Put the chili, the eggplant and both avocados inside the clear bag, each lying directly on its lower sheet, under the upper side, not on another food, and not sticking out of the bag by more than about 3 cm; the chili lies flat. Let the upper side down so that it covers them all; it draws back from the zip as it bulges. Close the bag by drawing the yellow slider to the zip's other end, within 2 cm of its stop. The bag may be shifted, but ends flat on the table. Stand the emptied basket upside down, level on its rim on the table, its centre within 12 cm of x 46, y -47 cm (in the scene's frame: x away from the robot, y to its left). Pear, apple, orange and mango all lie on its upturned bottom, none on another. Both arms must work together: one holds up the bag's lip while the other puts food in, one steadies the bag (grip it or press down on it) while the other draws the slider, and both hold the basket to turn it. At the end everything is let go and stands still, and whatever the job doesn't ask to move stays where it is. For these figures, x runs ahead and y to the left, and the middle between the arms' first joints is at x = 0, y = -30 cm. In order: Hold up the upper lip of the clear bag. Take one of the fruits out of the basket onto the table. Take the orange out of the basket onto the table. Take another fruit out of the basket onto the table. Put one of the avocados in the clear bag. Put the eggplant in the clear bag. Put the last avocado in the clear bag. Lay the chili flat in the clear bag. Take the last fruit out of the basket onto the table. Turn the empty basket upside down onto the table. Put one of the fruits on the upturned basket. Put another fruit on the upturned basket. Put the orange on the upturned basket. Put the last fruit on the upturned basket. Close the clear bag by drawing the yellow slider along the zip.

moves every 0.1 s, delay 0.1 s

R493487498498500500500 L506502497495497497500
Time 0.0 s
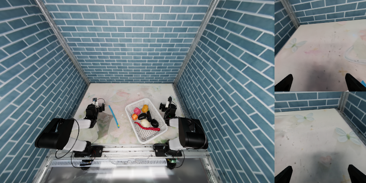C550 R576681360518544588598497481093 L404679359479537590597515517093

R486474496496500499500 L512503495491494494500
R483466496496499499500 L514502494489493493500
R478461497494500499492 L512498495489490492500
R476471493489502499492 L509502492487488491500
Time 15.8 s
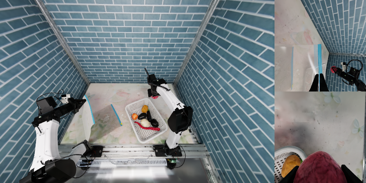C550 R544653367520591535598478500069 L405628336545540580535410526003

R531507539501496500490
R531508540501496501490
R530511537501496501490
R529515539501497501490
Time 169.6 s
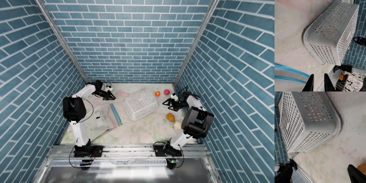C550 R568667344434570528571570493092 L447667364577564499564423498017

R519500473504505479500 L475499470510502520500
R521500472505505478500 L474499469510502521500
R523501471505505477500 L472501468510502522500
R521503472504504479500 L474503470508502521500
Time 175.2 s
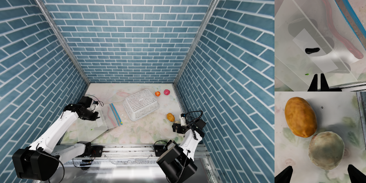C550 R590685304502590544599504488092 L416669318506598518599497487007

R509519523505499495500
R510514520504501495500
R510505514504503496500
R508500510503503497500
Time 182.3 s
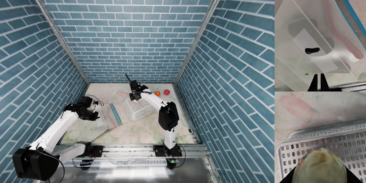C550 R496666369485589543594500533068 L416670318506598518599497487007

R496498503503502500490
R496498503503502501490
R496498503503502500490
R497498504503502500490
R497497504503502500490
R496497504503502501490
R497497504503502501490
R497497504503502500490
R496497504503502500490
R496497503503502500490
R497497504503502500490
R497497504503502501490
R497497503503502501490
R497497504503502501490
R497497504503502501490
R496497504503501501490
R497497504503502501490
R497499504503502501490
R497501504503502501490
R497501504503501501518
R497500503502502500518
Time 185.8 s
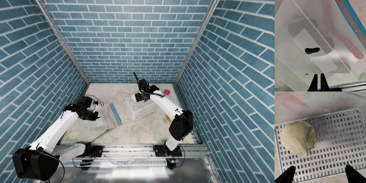C550 R513654358487589544595499530086 L416670318506598518599497487007

R538483477502498502500
R538486477502498502500
R538489476502497501500
R537492475502497501500
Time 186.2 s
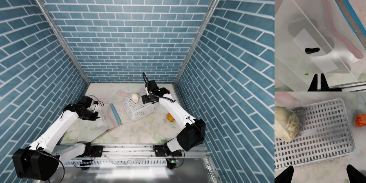C550 R529651351488589545596499529089 L416670318506598518599497487007

R524493482502497501500
R523494483502496501500
R526495482501496501500
R533498478501497501500
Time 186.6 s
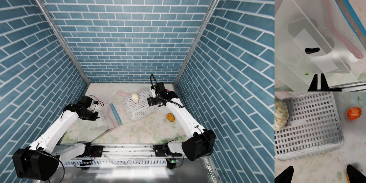C550 R538651346488589545596499529089 L416670318506598518599497487007

R537499476502497501500
R533503475502496502500
R530506477502495502500
R528511479501495502500
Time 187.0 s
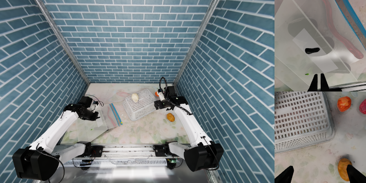C550 R551652339489588545596499527089 L416670318506598518599497487007

R527515480502494501500
R526517481502494501500
R525517482503494501500
R525516485505494501500
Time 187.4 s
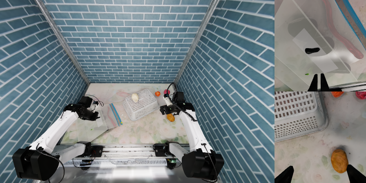C550 R563659332489590543597500526089 L416670318506598518599497487007

R525516486505494501500
R514509493505493501500
R514508494506493501500
R516510493506493501500
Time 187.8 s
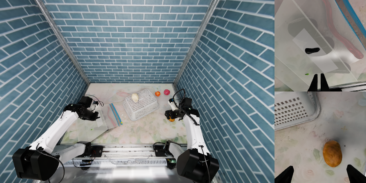C550 R572666326488590543596500526089 L416670318506598518599497487007

R520515489505495502500
R515511491504494501500
R509509497505493501500
R506509500504493501500
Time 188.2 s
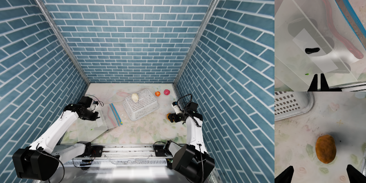C550 R580670322489589544597500525089 L416670318506598518599497487007

R504512500503495502500
R504510500503496502500
R502508500503497502500
R501506501503497502500
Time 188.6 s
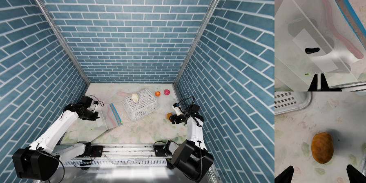C550 R583674321488589544596499528089 L416670318506598518599497487007

R501506501503497502500
R501506501503497502500
R501506500502498502500
R498504501502498502500
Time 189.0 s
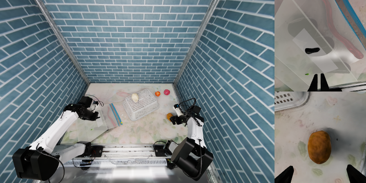C550 R585677321488589545596499529089 L416670318506598518599497487007

R497501501502498503500
R496500501502498503500
R495500501502498503500
R495499501502498503500
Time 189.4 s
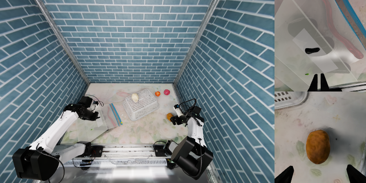C550 R585677321488589545596498529089 L416670318506598518599497487007

R495499501502498503500
R494499501502498503500
R494500501502499503500
R495500500501499503500
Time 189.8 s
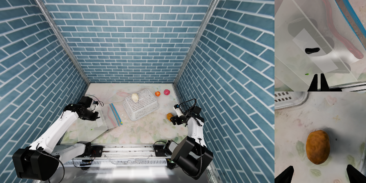C550 R585677321488588545596498530089 L416670318506598518599497487007

R495500500501499503500
R495499500501499503500
R495499500501499503500
R494499500501499503500
R495499500501499503500
R495499500501499503500
R495499500501499503500
R495499500501499503500
R495499500501499503500
R495499500501499503500
R496499500
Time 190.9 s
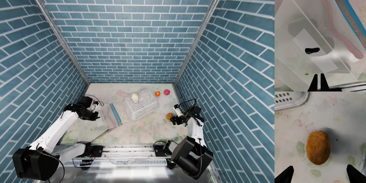C550 R585677321487588546595499530089 L416670318506598518599497487007

R497500499
R498500499
R498500499
R498501499
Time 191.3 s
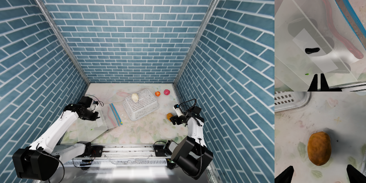C550 R585677321486587546595499530089 L416670318506598518599497487007

R498501499
R498501499
R495513505500503501500
R493526512500507501500
R493536518500507501500
R498538525501506499500
R506523522502506496500
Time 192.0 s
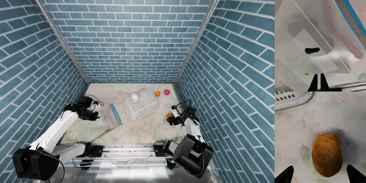C550 R580686323482588544596504529089 L416670318506598518599497487007

R509515521503506495500
R509510519504505495500
R508508514503504496500
R506506508501504497500
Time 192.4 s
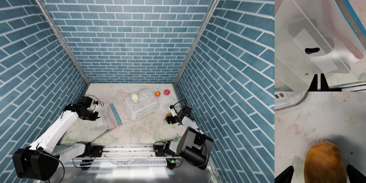C550 R580692328484587546596503527089 L416670318506598518599497487007

R506501505501503496500
R506499504501503496500
R505500503500502497460
R504500502500502497460
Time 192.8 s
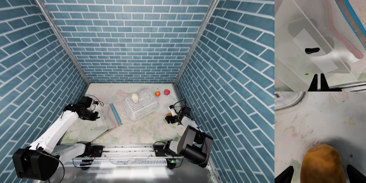C550 R581693329485587547596502526080 L416670318506598518599497487007

R504500502500502497460
R504500502500502497460
R504500502500502497460
R504500502500502497460
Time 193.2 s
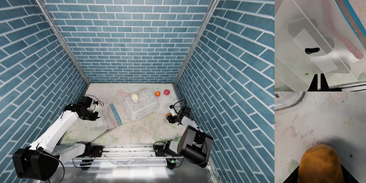C550 R581693329485587547596502526061 L416670318506598518599497487007

R500479503500502497490
R496458504
R488439511501500498490
R483430519501499499490
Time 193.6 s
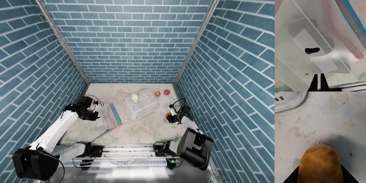C550 R579688330487587547596501526061 L416670318506598518599497487007

R476435518499498500490
R474442514496499501490
R474446513495499501490
R474447515495500501490
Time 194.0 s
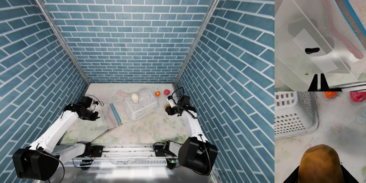C550 R571666338485586549595498533061 L416670318506598518599497487007

R474460517495500501490
R473471517495500501490
R478481513496501500490
R477487518497501500490
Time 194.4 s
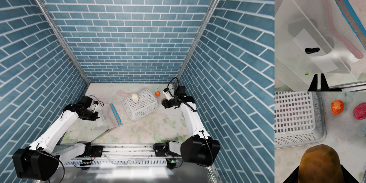C550 R561653345482587546593500537061 L416670318506598518599496487007

R475488523
R473489527500501499490
R472491530501501499490
R472491531502501499490
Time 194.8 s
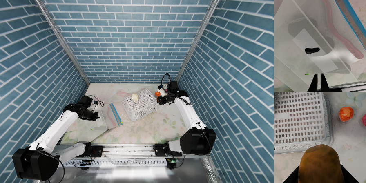C550 R551652351480588542592501540061 L416670318506598518599496487007

R472490533503501499490
R471490535504501499490
R470489536504501499490
R470489537505501500490
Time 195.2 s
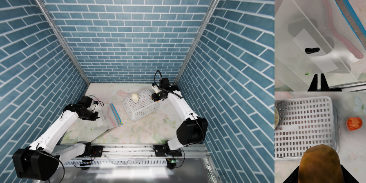C550 R541653360479589540590502543061 L416670318506598518599496487007

R469491537505500500490
R469494536504500500490
R470495535504500500490
R470499535504500500490
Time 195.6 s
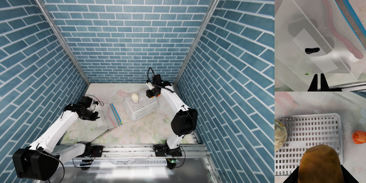C550 R528654371478589540589501546061 L416670318506598518599496487007

R471502532504500500490
R473503530504500500490
R480500524504500500490
R487502520504501500490
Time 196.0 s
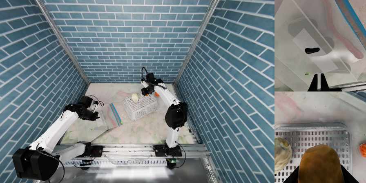C550 R519658378477590538588501548061 L416670318506598518599496487007

R493504516505501500490
R495505515505501500490
R494507514505501500490
R495510511503501500490
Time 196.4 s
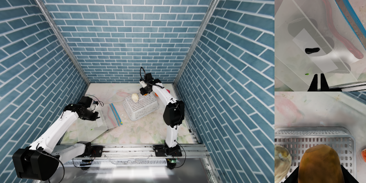C550 R518660380477589540588501548061 L416670318506598518599496487007

R496512509
R498511508
R499510507
R499510506
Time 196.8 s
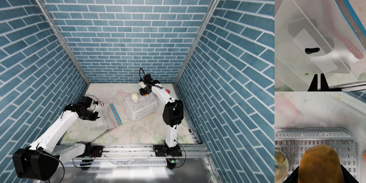C550 R517663381477589540587501548061 L416670318506598518599496487007

R499509506
R499505507503501500490
R499501507503501500490
R499499507503501500490
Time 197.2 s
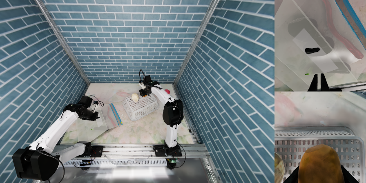C550 R517666381477589540587501548061 L416670318506598518599496487007

R499499506
R500499505
R500499505
R500500505
R500500505
R500499505
R500500505
R500500505
R500500505
R500500505
R500500505
R500500504
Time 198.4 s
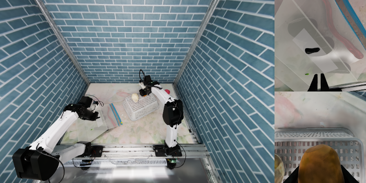C550 R517666382477588541588500548061 L416670318506598518599496487007

R500500503
R500501502
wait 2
R499503501
R499505501
R499505500500500500517
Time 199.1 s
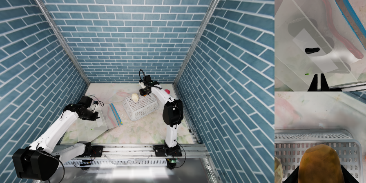C550 R517666382477588542588500548061 L416670318506598518599496487007

R500504500500500500517
R500502500500500500516
hold
hold
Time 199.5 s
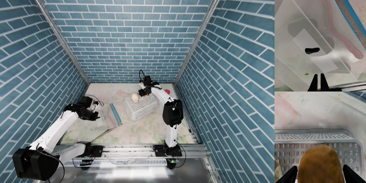C550 R517666383477588542588500548077 L416670318506598518599496487007

hold
R501480500
R502460500
R515447503500500500505
R529443504501500500505
